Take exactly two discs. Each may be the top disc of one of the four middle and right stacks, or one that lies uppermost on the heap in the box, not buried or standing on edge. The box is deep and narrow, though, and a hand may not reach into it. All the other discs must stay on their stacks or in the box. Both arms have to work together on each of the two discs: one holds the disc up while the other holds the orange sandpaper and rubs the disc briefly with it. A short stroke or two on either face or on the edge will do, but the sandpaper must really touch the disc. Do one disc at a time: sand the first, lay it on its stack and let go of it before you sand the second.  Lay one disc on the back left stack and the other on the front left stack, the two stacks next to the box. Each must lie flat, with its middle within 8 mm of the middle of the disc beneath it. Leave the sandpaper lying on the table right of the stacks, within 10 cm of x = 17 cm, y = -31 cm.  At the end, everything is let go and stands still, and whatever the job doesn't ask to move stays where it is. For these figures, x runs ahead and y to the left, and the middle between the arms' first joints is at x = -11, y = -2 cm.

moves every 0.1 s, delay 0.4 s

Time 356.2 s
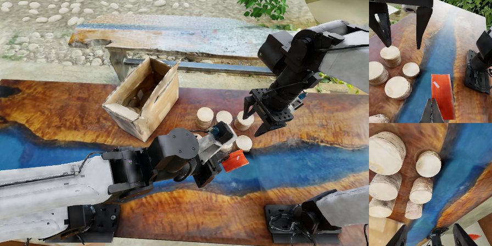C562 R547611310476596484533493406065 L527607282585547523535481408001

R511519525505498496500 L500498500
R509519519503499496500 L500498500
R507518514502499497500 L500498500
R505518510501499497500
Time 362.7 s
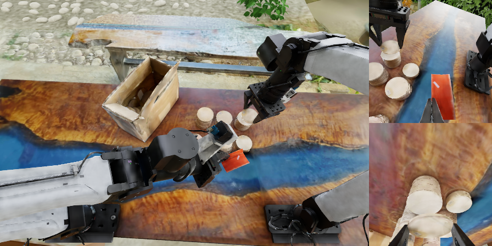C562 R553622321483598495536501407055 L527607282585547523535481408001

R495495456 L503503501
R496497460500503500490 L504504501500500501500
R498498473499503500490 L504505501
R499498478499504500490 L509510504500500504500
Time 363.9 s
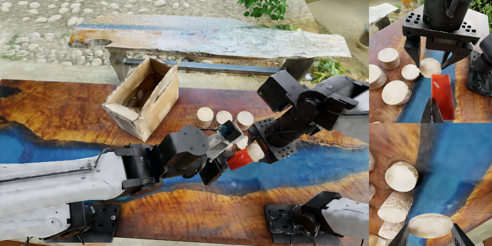C562 R550620292484598494536501407055 L531609284584549523535482408001

R500498493 L507514503500500505500
R500498493 L505512502500500504500
R500498493 L503511501500500504500
R500498493 L500510500500500504500
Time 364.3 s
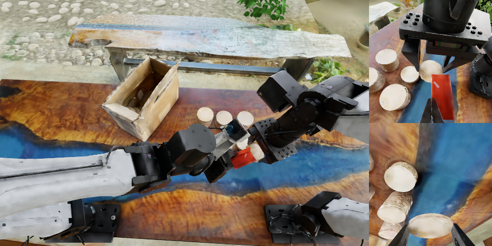C562 R550620292484598494536500407055 L533610284584550523535482408001

R500499494 L500510500500500504500
R500500496 L500510500500500504500
R500500498 L500510500499500504500
L500510500499500504500
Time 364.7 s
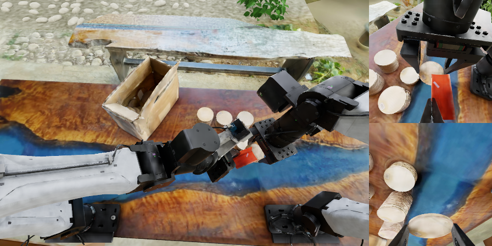C562 R550620291484598494535500406055 L535611285583550522535483408001

L500510500499499504500
L500511500499499504500
L500511500499499504500
L500511500499499504500
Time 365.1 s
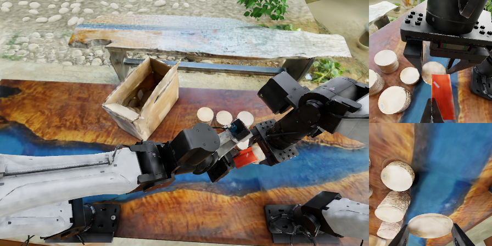C562 R550619290484598493535499406055 L535611285583550523535483408001

L500511500499499504500
L500511500499500504500
L499510500499500504500
L499508500
L499505499
L500504500
L500504500
L500504500
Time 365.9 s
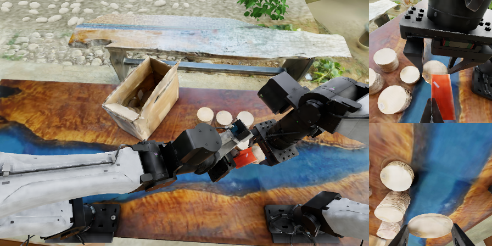C562 R550619290484598493535499406055 L535612285582552522536483408001

L499505500
L499506499
L499505499
L499504500
L499504500
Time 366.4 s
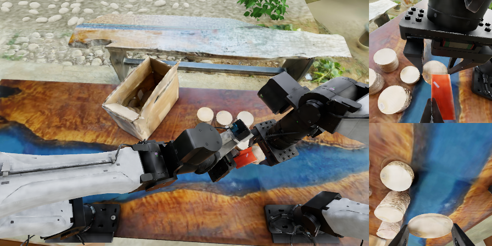C562 R550619290484598493535499406055 L535612285582552522536483408001

L499504500
L499504499
L499512500499500503500
L499519500499500505500
L499520500498500505500
L499516500499500504500
L496512504499500503500
L494512508499500503500
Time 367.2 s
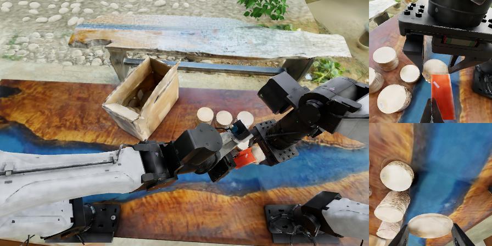C562 R550619290484598493535499406055 L535614285582554522536483408001

L492512510499500503500
L491511511499500504500
L495511501499500504500
L499512490499500504500
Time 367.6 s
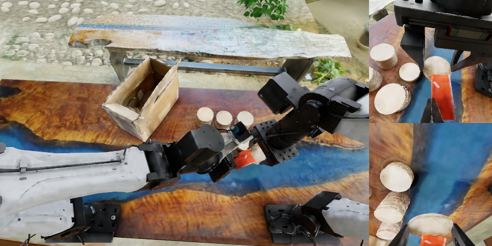C562 R551620290484599493535499406055 L535616285581555522536484408001

L502511482499500504500
L504512477498499504500
R498500502 L502512482498499504500
R498500503 L498512491497499503500
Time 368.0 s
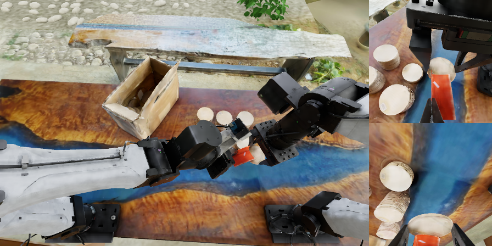C562 R551620290484598493535499406055 L535616287581554522536484408001

R498500503 L493512505497499504500
R499500503 L489512514497499504500
R499500503 L487512519497499504500
R499500502 L486512523498499504500
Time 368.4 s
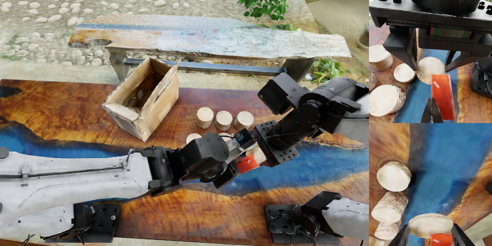C562 R551620289484598492535498406055 L537616282581554522535485407001

L488512515498500504500
L492511506498501504500
L497512493498502504499
L500512485498501504499
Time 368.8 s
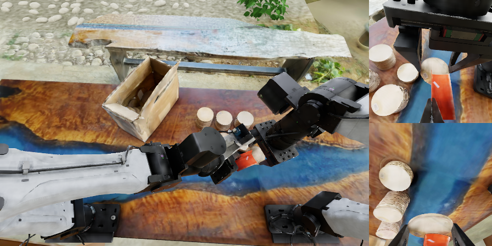C562 R550620290484598493535499406055 L536616285581554522536484408001

L503512478498501504499
L504511474498501504499
L500512484498500504499
R500500502 L495512497497499503499
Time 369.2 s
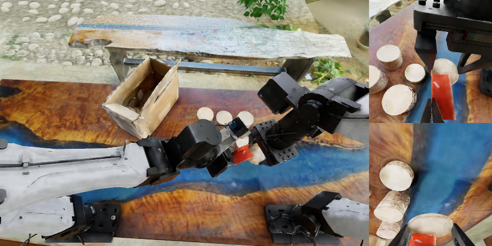C562 R550620290484598493535499406055 L535616288581554523537484408001

R500500502 L492512507497498503499
L490512511497499503499
L490500509498499502499
L491488506499499501499
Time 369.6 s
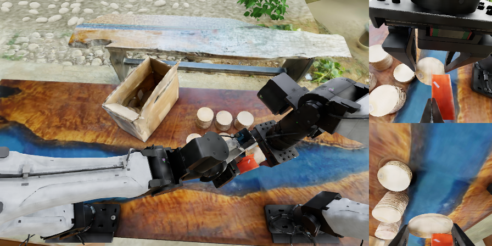C562 R550620290484598492535498406055 L537616282581554522535485407001

L486478493499502500499
L480468484499505499499
L481466482500506498499
L477477473499508500499
